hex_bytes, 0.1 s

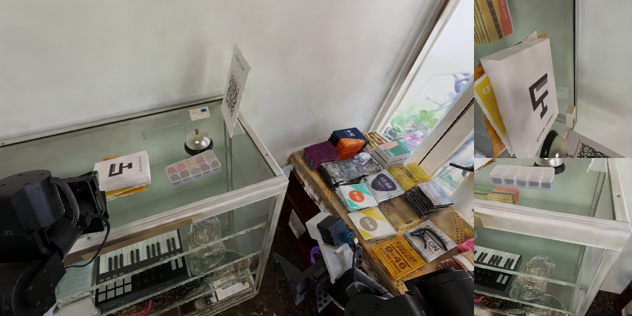R 112 421 184, -52 35 78, 83 -2 56, 94. L -285 389 293, -16 41 90, -7 -91 41, 44. Camera 862, 0 73 69, 100 0 0

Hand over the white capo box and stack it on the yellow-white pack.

done
